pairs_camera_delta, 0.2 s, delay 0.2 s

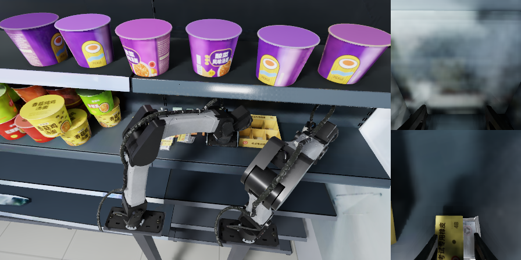R 410 92 822, 25 16 96, 92 28 -28, 42. L 108 47 853, 7 24 97, 99 7 -9, 71. Camera 657, 0 -71 -70

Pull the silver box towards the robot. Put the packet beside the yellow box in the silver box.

R: position x=-1 y=-4 z=-10 rotation rx=+0.2 ry=-0.4 rz=+0.5 grip=-42 | L: position x=-26 y=+57 z=-45 rotation rx=-7.8 ry=-3.0 rz=+1.5 grip=-1
